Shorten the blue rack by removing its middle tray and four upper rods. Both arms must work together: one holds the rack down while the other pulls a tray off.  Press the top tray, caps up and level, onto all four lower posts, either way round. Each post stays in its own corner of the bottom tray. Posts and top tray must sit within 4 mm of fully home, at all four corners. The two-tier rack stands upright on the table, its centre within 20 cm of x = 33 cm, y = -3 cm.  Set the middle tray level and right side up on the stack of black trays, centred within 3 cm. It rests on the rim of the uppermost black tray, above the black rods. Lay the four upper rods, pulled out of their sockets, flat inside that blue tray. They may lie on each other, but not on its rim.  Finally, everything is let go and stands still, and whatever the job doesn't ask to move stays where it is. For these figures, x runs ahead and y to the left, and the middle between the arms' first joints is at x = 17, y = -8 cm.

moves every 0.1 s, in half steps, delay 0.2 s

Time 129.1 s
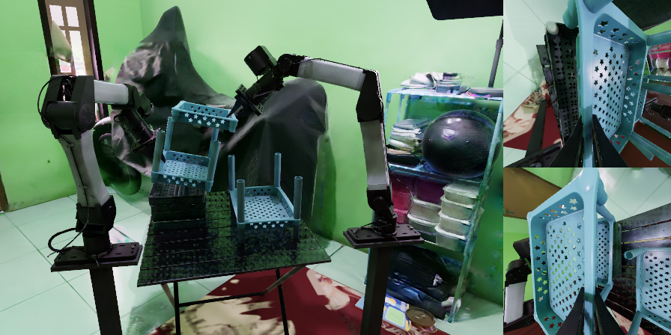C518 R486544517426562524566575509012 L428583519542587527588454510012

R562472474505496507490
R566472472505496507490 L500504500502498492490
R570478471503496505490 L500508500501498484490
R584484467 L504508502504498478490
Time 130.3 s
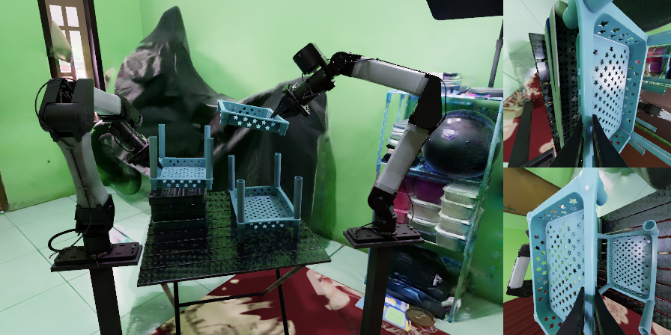C518 R519545505426563524567573512012 L426588517555579529579440514012

R528538488502496506490 L514486510506504491490
R514524493504496512490 L513488508507504493490
R503518498505496514490 L511488509507504493490
R504528495504496512490 L511488509507504493490
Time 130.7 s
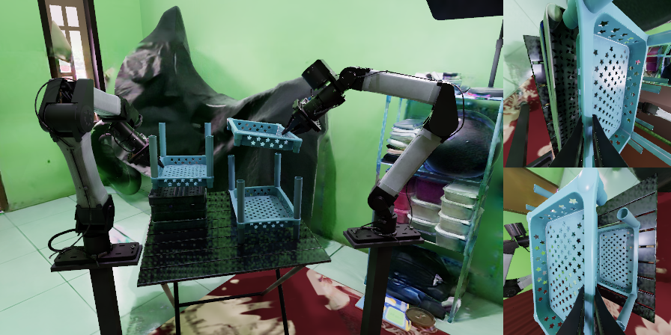C518 R526558502429567523570571511012 L427587518556577530578439513012

R502522496505496511490 L512488506504504492490
R496502498505496514490 L512490506504504492490
R491496501505498514490 L512490506504504492490
R488494501505498514490 L512490506504504492490
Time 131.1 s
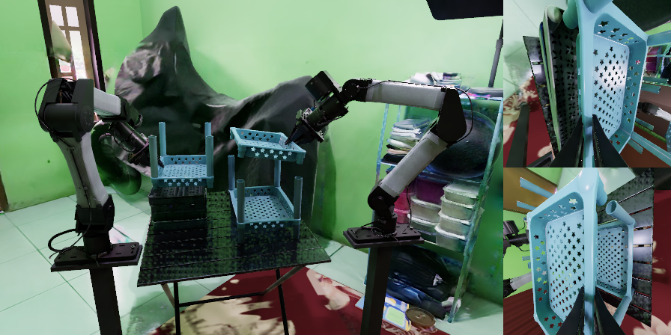C518 R529566501429567522570570512012 L427587518556577530578439512012

R488500501505498511490 L510490508504502492490
R490500500504498509490 L510490508504502492490
R491496501505498511490 L509490506504502495490
R492496503504498512490 L507492507504502495490
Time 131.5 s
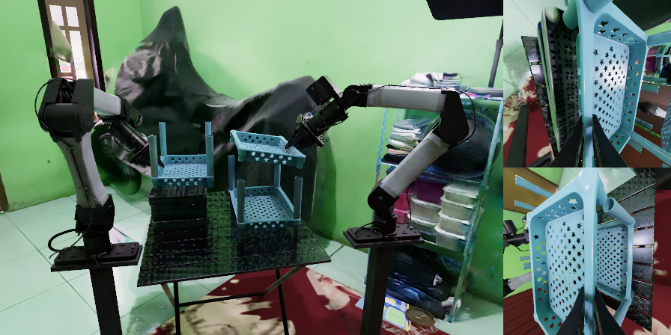C518 R528569501429566523570571512012 L427587518557576530577438512012

R491496501504498512490 L506492505
R491492501504498509490 L506492505
R490486500504498509490 L506492505
R491482501504498509490 L506492505
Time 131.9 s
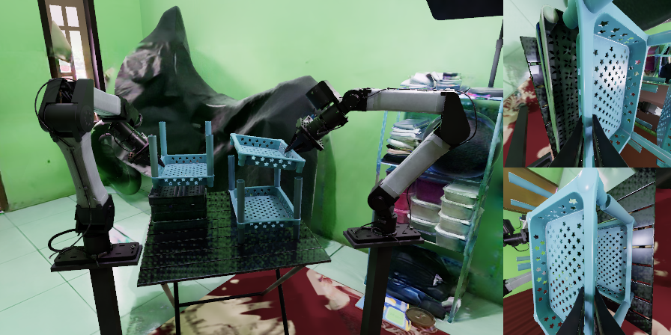C518 R528571501428566523569571512012 L427587518557576530577438511012

R494482502504498509490 L506494505
R494484502504498509490 L506494505
R493484500504498509490 L505496504
R493484500504498509490 L502496503
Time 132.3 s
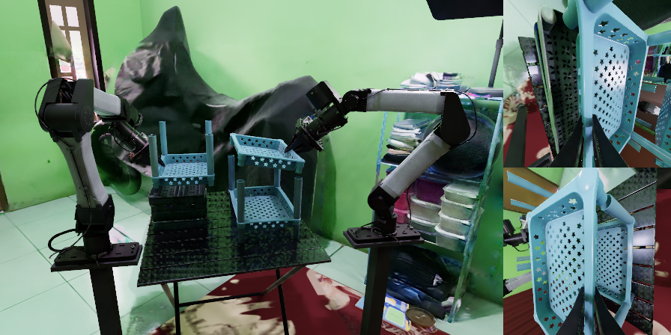C518 R528571502428566523569571512012 L428586518558575531577437511012

R494484499503498508490 L504498502
R496484501503498508490 L504498502
R494484499503498508490 L502498503
R494484499503498508490 L504498502
R494484499503498508490 L504498502
R496484501503498508490
R496484501503498508490
R494484499503498508490
R494484499501498509490
R494484499501498509490
R494484499503498508490
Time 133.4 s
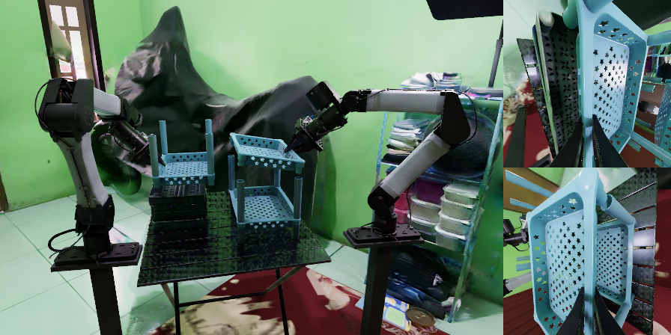C518 R528571502428565523569571513012 L428586519559575531576436510012

R493484497501498509490
R494484499501498509490
R494484499501498509490
R494484499501498509490
R493484497503498508490
R493484497503498508490
R494484499501498509490
R496484501501498509490
R493486500502498513490
R489488498500496517490
R490496500500496517490
R490498500501498516490
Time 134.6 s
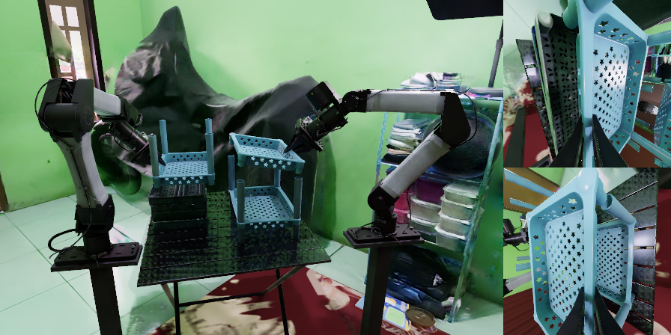C518 R528572501427565522568572513012 L428586519559575531576436510012

R490496500502496513490
R492492498504496512490
R498494501503498508490
R504498502505498504490
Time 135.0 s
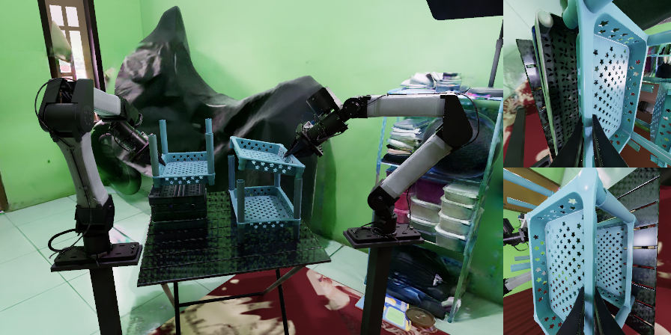C518 R528575502426564522567573512012 L428586519559575531576436510012

R507500503503500501490
R503496501505498494490
R499494498507498485490
R499494498508498480490
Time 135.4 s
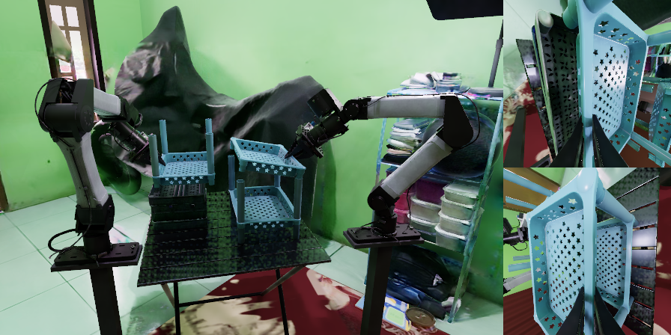C518 R528576502427564522567573513012 L428586519559575531576436510012

R500492500507500478490
R503492501506500484490
R504492499505500489490
R504492499504500492490
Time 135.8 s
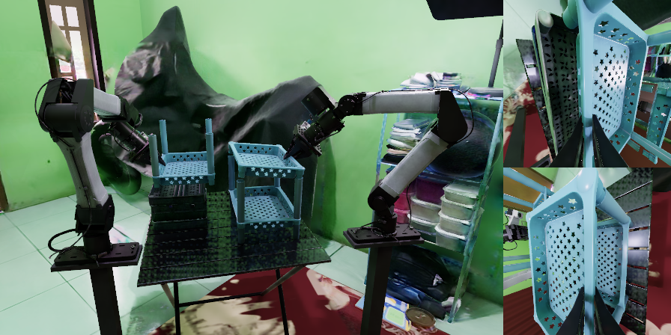C518 R528576502433571523574565515012 L428586519559575531576436510012

R502492499504500492490
R500492500504500492490
R500492500503500491490
R500494500505500489490
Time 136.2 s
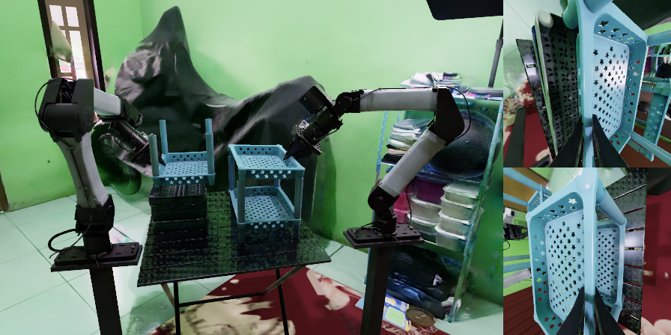C518 R528576502436573524577562516012 L428586519559575531576436510012

R502496499505500489490
R499492498502502496490
R497488499501502502490
R497488499
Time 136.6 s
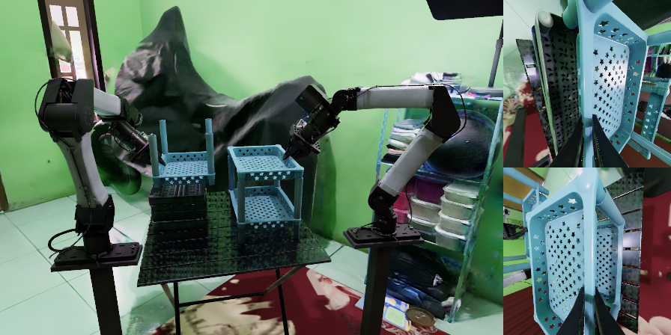C518 R527576502439576525579558517012 L428586519559575531576436510012

R497488499
R497488499
R497488499
R497490499
R498490501
R498492501
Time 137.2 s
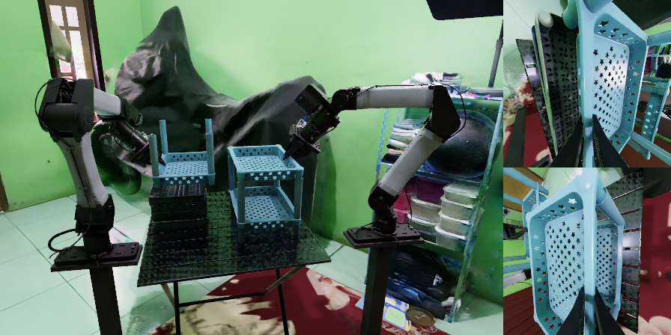C518 R527576502439575525579558516012 L428586519559575531576436510012

R498492501
R498492501
R498492501
R498494501
R498496501
hold
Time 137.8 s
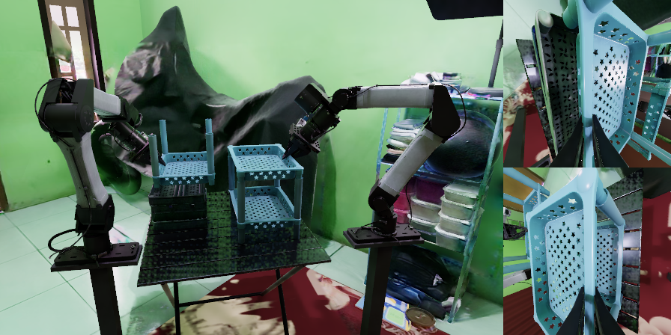C518 R527575502439575525579559516012 L428586519559575531576436510012

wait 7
R509512499499500496490
R518526495496500488490
R529540492495500482490
R538552491495500475490
R542564490494500470490
R550576488492500464490
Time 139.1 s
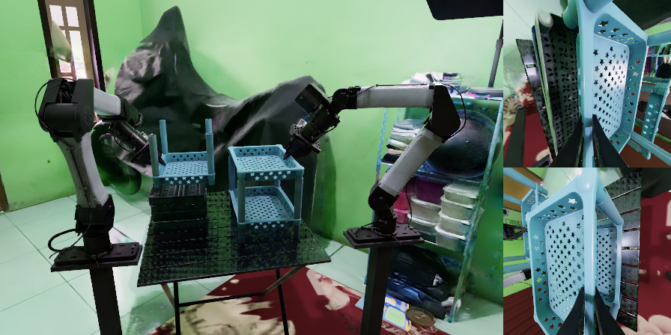C518 R528576501440576525580558516012 L428586519559575531576436510012

R559588486490500458490
R569602484488500450490
R567600485489500452490
R566598483489500452490
R566596483490500454490
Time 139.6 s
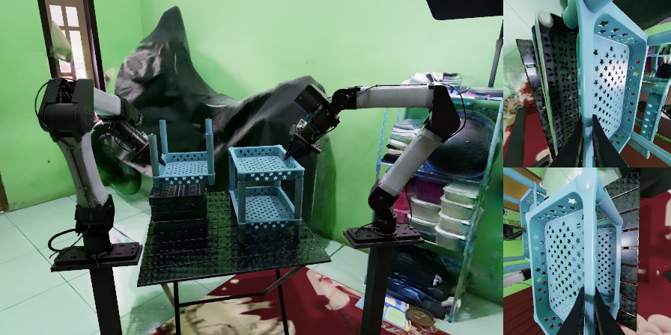C518 R528577502441576525580557516012 L428586519559575531576436510012

R566594483490500454490
R548572489492500467490
R530550494495500479490
R511528498497500492490
R496508501499500503490
R497510502
R498512501
R500514500
R500514500
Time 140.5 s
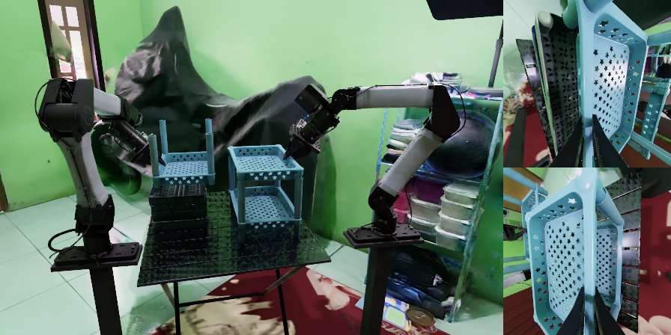C518 R527576502440576525580558516012 L428586519559575531576436510012

R500514500
R500514500
R500514500
R500514500
R500514500
R502514499
R502514499
R500514500
R500514500
R514532495495500489490
R528548491492500481490
R541564486490500471490
R552578481487500463490
R565594477484500455490
R578610473480500446490
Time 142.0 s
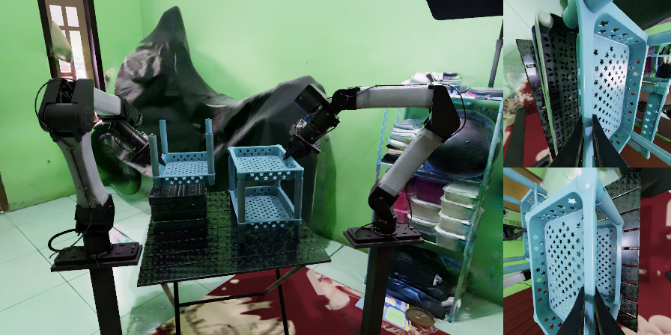C518 R528576502440576525580558515012 L428586519559575531576436510012

R577606474481500448490
R577604474482500449490
R577602474482498449490
R577602474482498449490
R578604476484498448490
R578602476485498447490
R581604476485498447490
R582604478487498446490
R559578484490498461490
R536554489493498476490
R517530496498498489490
R496506501499498503490
R496510498
R499512498
R499514498
R499514498
R499514498
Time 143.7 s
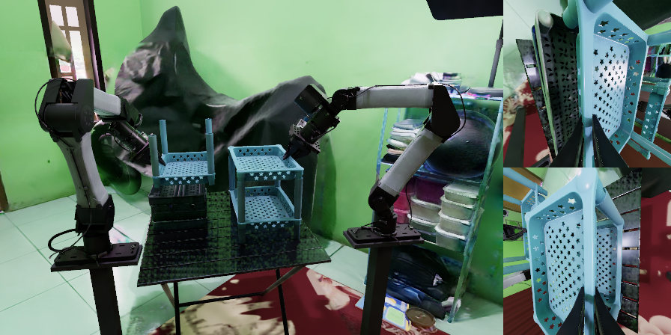C518 R527576502440576525580558516012 L428586519559575531576436510012

R501514497
R501514497
R501514497
R501514497
R501514497
R501514497
R501512497
R503512498
R503512498
R506512498
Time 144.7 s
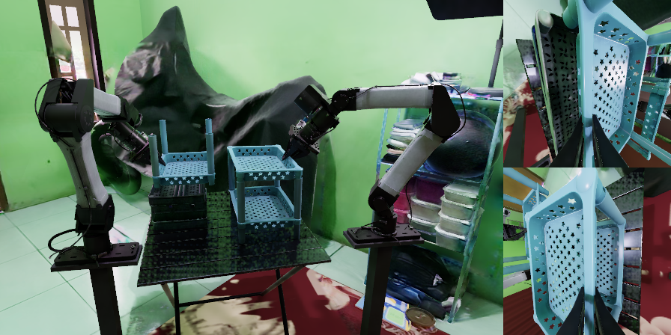C518 R527576502439575525579559516012 L428586519559575531576436510012

R506512498
R506512498499500496540
R506512498499500496540
R506510498499500496534
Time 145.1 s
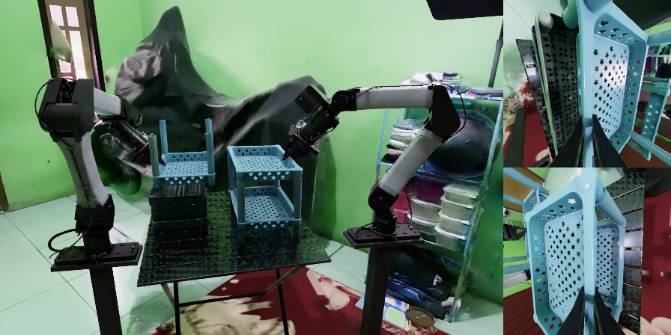C518 R527577502439575525579559516022 L428586519559575531576436510012

R506508498499500496507
R506508498
R505508497
R505508497
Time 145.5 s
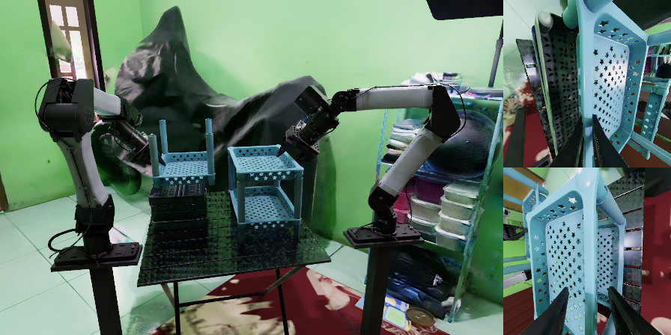C518 R527577502439575525579559516056 L428586519559575531576436510012

R506508498
R516474501
R523440501
R504430517495500486460
R483440531493500476460
R462488541487498463468
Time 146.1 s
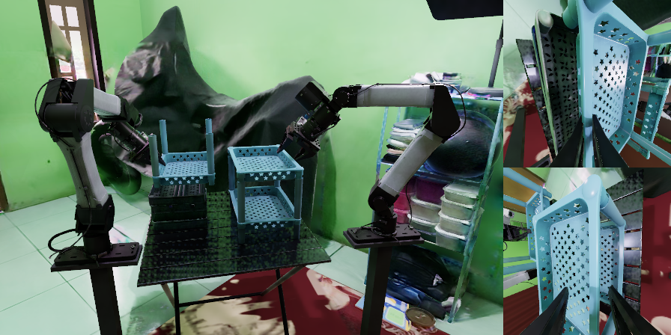C518 R527568503437573526578561516038 L428586519559575531576436510012

R455524541484498455489
R477534526486498461500
R478520525488498465500
R480512524490498468500
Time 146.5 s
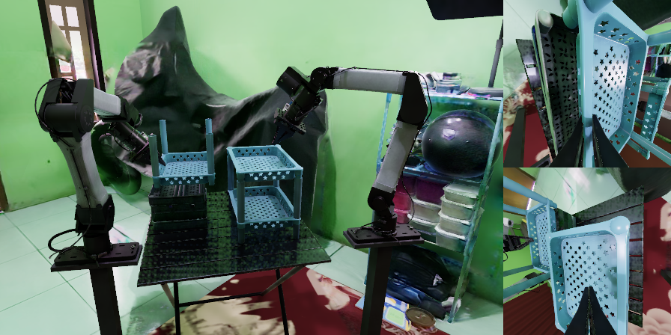C518 R516567512450583523586549512002 L428586519559575531576436510012

R473512528488500469500
R493520515491500472500
R504520509491500472500
R507514507493500476500
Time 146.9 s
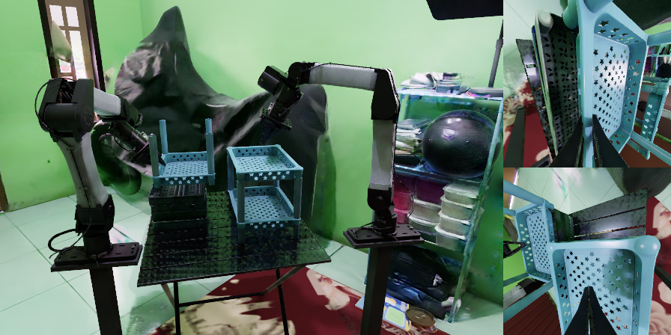C518 R508567517458589519591541511002 L428586519559575531576436510012

R499510513494500477500
R504518512493500476500
R508520509494500477500
R512518506494502477500
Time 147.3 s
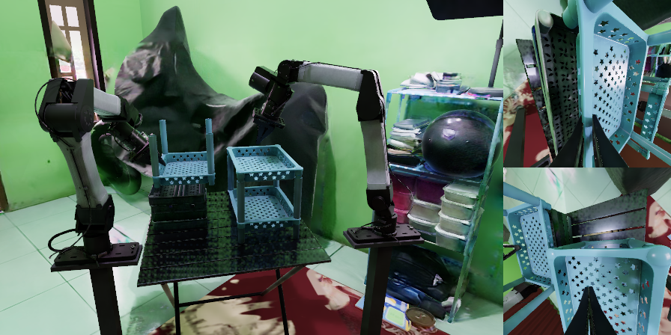C518 R505567519462591517593537510002 L428586519559575531576436510012

R512514506495502479500
R510514508495502479500
R512516506495502479500
R518518505496502481500
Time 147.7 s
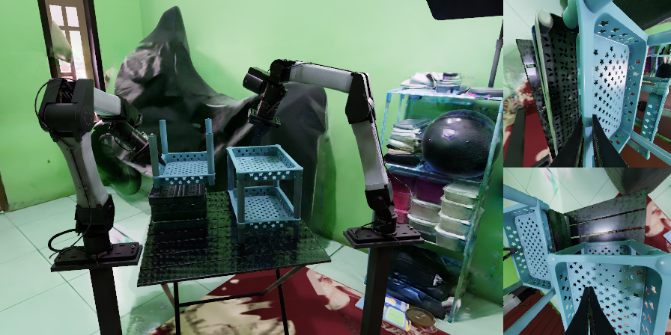C518 R503567520466593515594533509002 L428586519559575531576436510012

R523516501498502482500
R524514500497500485500
R523512501498500487500
R520512501498500487500
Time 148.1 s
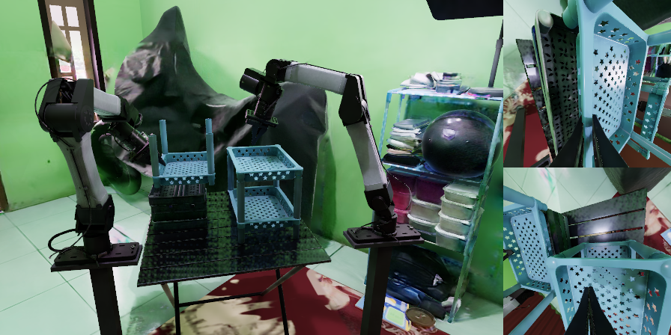C518 R502568521468594514595531509002 L428586519559575531576436510012

R519512499498500487500
R518512498498500487500
R518510498499502488500
R516510499499502488500
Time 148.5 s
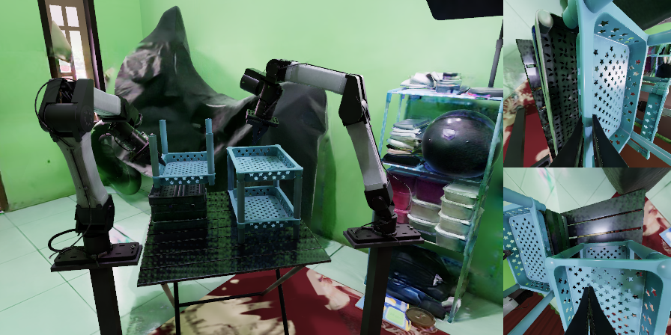C518 R503568521468594514595530509002 L428586519559575531576436510012

R516510499499500488500
R514510500499500491500
R512510499499500491500
R512510499499500491500
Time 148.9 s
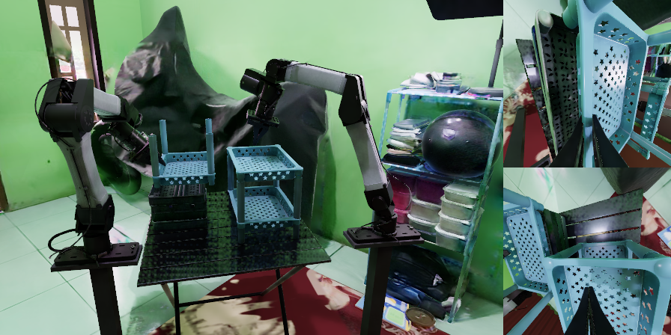C518 R504568521470594514595529509002 L428586519559575531576436510012

R512510499499500491500
R512510499499500491500
R512510499499500491500
R512510499499502491500
R510508500500502493500
R507504500
R504502499
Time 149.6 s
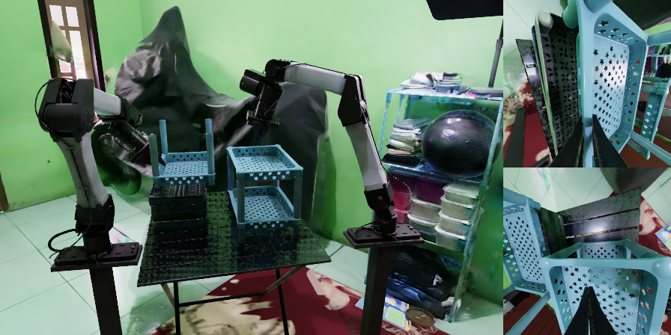C518 R504569521472595514596527509002 L428586519559575531576436510012

R504502499
R504502499
R504500499
R504500499
R504502499
R504500499
R504500499
R504500499
hold
R504526499496500491500
R503552498493500486500
R502566499491500484500
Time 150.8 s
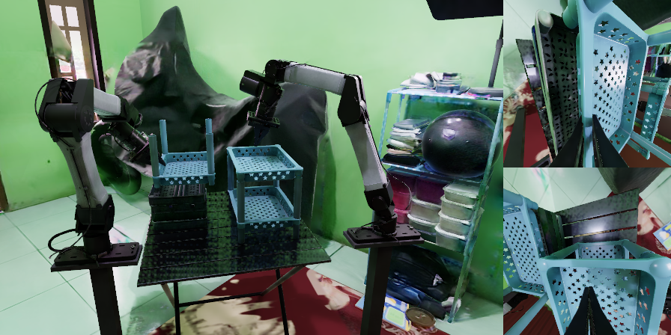C518 R505569521473595514596526509002 L428586519559575531576436510012

R503570498491500484500
R503560498495500489500
R503550498497500492500
R511550495494500487500
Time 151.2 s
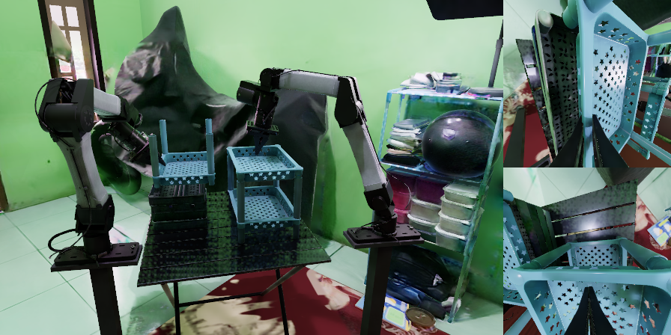C518 R506578521481598510598518508002 L428586519559575531576436510012

R520554491490500482500
R531564486487500475500
R540580480483500468500
R548596474480500460500
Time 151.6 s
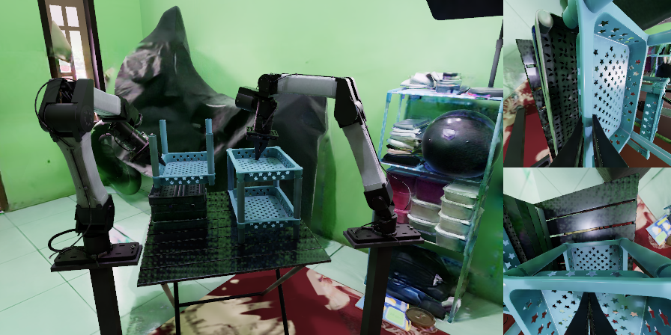C518 R506581521482598509598517508002 L428586519559575531576436510012

R556612471474500452500
R556612471474500452500
R556608471475500454500
R556608471475500454500
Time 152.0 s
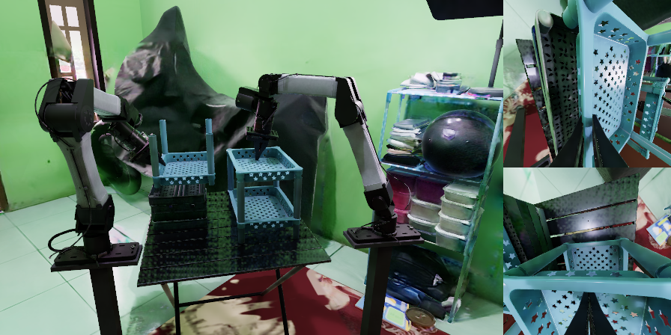C518 R506581521482598510598518508002 L428586519559575531576436510012

R556608471475500454500
R538576481483500468500
R521544488490500482500
R507514495495500493500
R494486502503500505500
R497456485504496509500
R502426467506492513500
R510432440504484509500
R518446413503476505500
R524466401501474502500
R528484400501474497500
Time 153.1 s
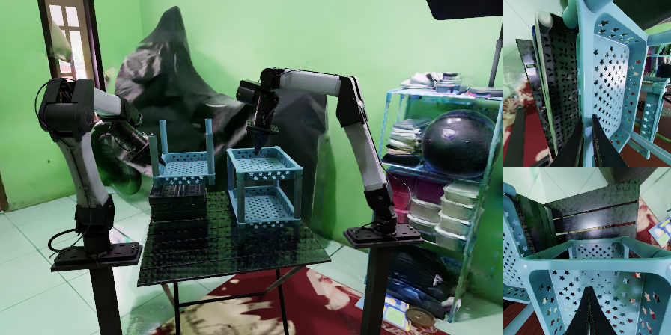C518 R505574515477597511597521513002 L428586519559575531576436510012

R529496405499474496500
R526496411499474496500
R525494410501474497500
R526492411499474498500
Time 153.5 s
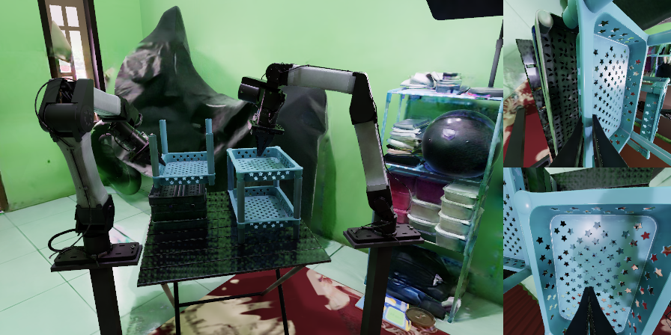C518 R508573500478597507594519527002 L428586519559575531576436510012

R526492414499476498500
R521492439499482498500
R521494449499486498500
R521498456499488498500
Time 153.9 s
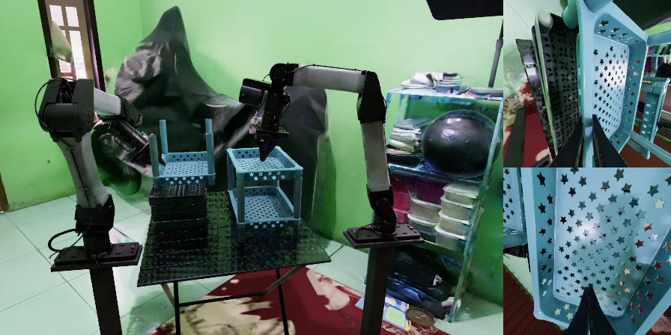C518 R510572488479598504590518539002 L428586519559575531576436510012

R523496455499488498500
R522494458499488498500
R519492465500492500500
R520494469499494498500
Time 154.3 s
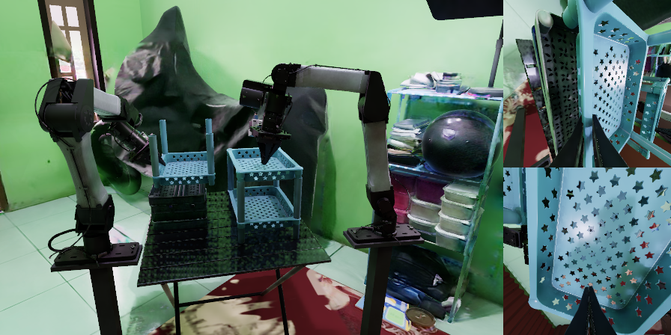C518 R511573482480598502588517545002 L428586519559575531576436510012

R520494472499494498500
R520494476
R519494475500496500500
R520494476498496501500
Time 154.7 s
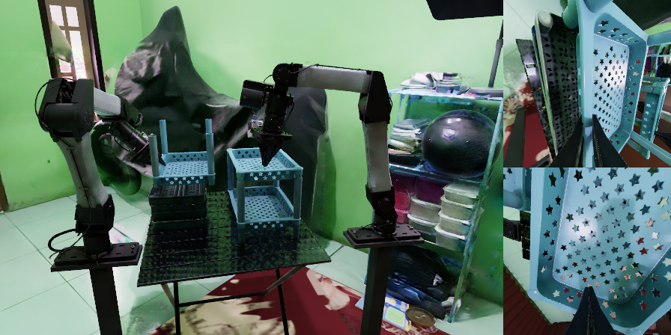C518 R511573478480598501586516548002 L428586519559575531576436510012

R517494483
R515492490
R513494491
R513494491
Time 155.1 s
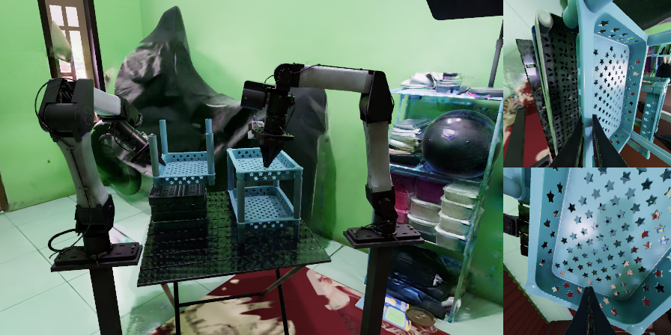C518 R512573477481598501585516550002 L428586519559575531576436510012

R513494491
R512494492
R512492492
R513492491
R512492492
R512494492
R513494491
R513494491
R512492492
R512492492
R512492492
R514512493499500496500
R516532491499502488500
R518540490499502488500
R515538490499502491500
R512536492498502494500
R510534493498502494500
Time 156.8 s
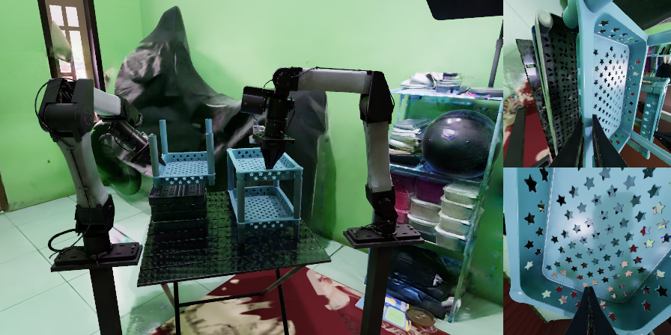C518 R514577476486599501586512550002 L428586519559575531576436510012

R514536493498500489500
R524542493498500482500
R533552492497500475500
R539560493498500470500
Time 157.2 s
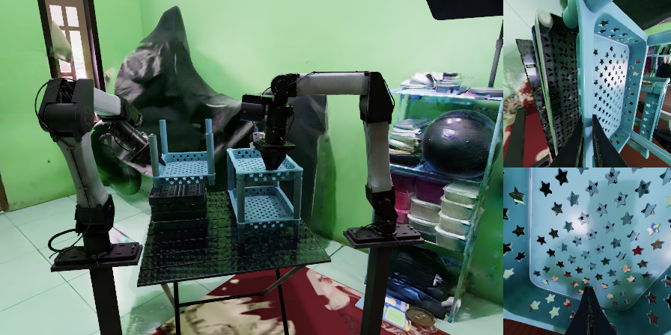C518 R515581476489599501586509550002 L428586519559575531576436510012

R548574492498502462500
R558586492498502455500
R555586491498500455500
R553582493497500456500
R553582493497500456500
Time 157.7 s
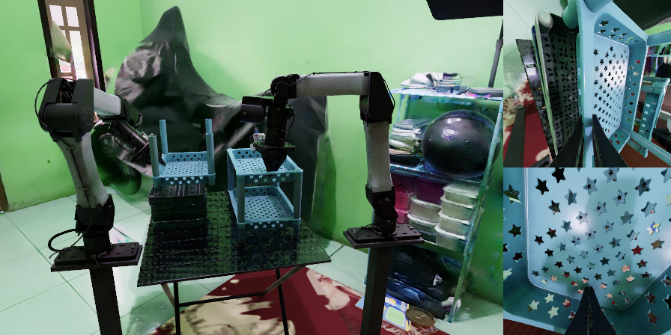C518 R515581476489599501586510550002 L428586519559575531576436510012

R553582493497500456500
R536556492497502471500
R519528492497502485500
R505500494499502498500
R495476496500502510500
R502442499499502520500
R509410503500504529500
R527396518502510538540
R545398530502516542540
R560434548503526539530
R564470561502532535510
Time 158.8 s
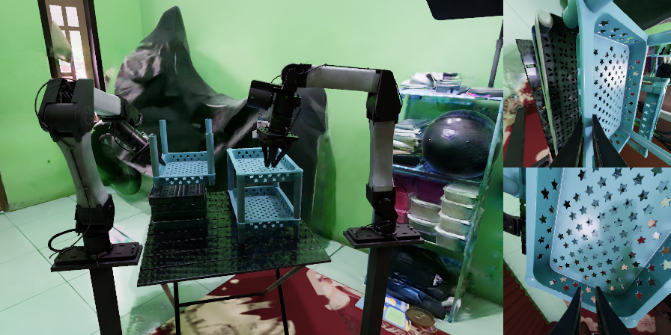C518 R517568478472596502585524548041 L428586519559575531576436510012

R557494565504534534505
R547494568504534538500
R522492546504522531500
R517486542504520531500
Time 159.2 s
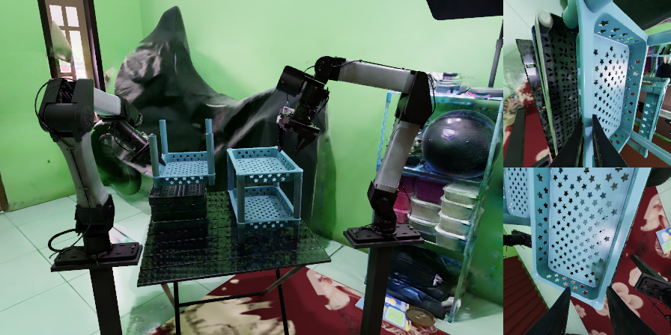C518 R529566488459591509587536533050 L428586519559575531576436510012

R512488538503518529500
R521496537502518528500
R511490524501512523500
R506486515500508522500
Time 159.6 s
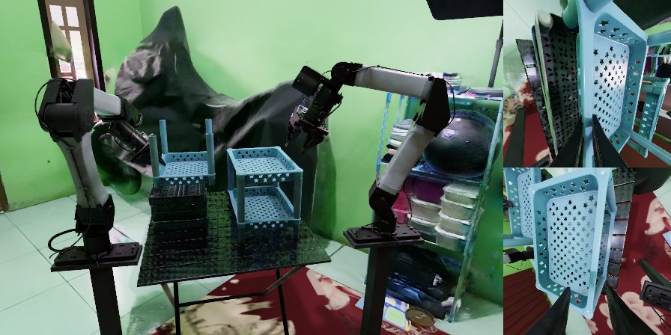C518 R535566495451585518586545523050 L428586519559575531576436510012

R502490513499506520500
R505496514500506517500
R506494513500504517500
R501492509501502516500
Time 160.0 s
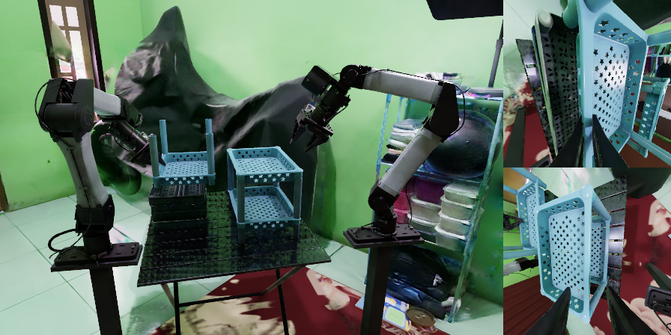C518 R537565499447582522585550518050 L428586519559575531576436510012

R501494509501502516500
R502494506501502516500
R503494508501502516500
R498492504502500513500
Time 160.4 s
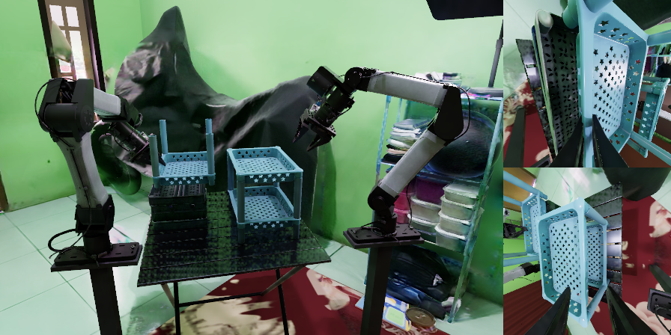C518 R539565501445580525583553515050 L428586519559575531576436510012

R493494500501496512500
R491494497501494509500
R491496497501496509500
R492496496501496509500
